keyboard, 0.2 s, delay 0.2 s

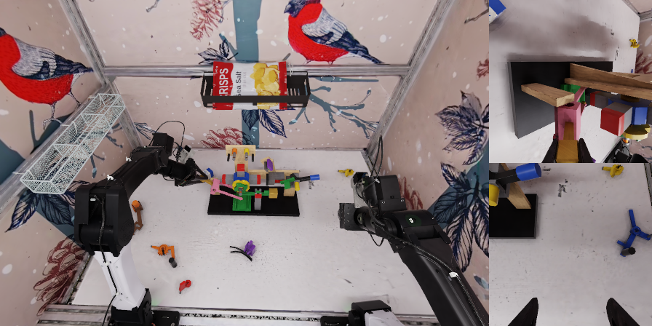R 293 589 359, 2 80 60, 100 0 -4, 58. L -164 650 554, 70 68 23, 70 -71 -2, 16. Camera 802, -1 72 70, 100 2 0

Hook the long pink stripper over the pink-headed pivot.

L> a1 f1 x16
